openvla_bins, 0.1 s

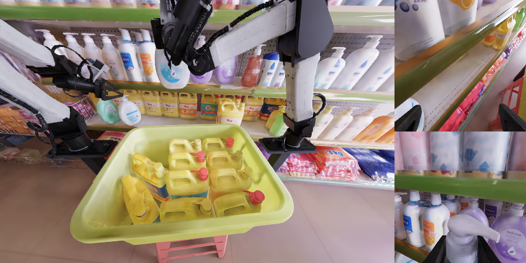R -100 -350 383, -26 -74 62, 96 -18 20, 36. L -396 -202 553, 71 -3 71, 61 53 -59, 94. Camera 495, 2 -79 -61

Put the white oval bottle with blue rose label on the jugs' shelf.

128 128 128 128 128 128 0 132 125 125 130 132 130 255
